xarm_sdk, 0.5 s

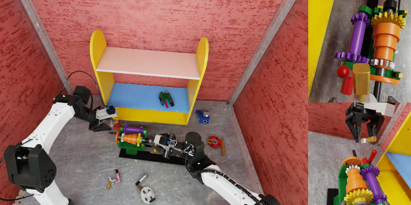R 281 -32 244, 35 93 -13, 88 -28 38, 38. L 368 178 219, 14 -64 -75, -99 -14 -7, 52. Camera -60 -33 882, 66 0 -75, 4 -100 3
right.set_servo_cartesian([280.5, -31.8, 243.7, 109.6, -66.4, 141.0])
right.set_gripper_position(348)
left.set_servo_cartesian([368.3, 178.1, 219.3, -174.5, -40.8, -85.8])
left.set_gripper_position(472)

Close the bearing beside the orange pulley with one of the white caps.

right.set_servo_cartesian([286.9, -27.7, 279.9, 118.1, -81.2, 141.6])
right.set_gripper_position(341)
left.set_servo_cartesian([346.6, 103.5, 274.2, -173.1, -57.2, -94.0])
left.set_gripper_position(94)
